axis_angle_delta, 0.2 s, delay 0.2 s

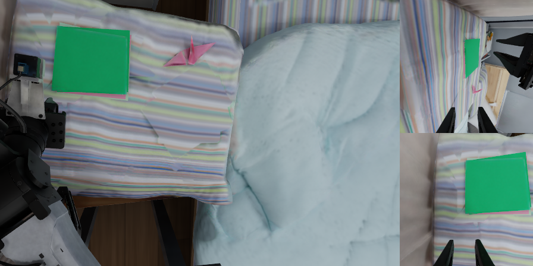R 451 144 347, 46 3 -89, -10 -99 -9, 27. L 282 107 350, 86 -4 -51, 51 -2 86, 28. Camera 456 -5 929, -10 -24 -97, 3 -97 24

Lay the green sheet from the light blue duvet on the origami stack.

right position: -0.1 0.0 2.4; rotation: 0.60 -0.76 -0.27 2.8; gripper: 2.7
left position: 0.0 0.0 0.0; rotation: 0.26 0.97 0.01 0.1; gripper: 2.8
